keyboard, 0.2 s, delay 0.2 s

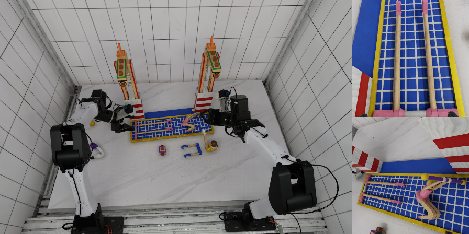R 137 756 514, -60 56 57, 79 54 30, 53. L -213 851 530, 74 66 12, 12 5 -99, 65. Camera 933, 0 83 55, 100 0 0

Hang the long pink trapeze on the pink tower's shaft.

L> f1 w1
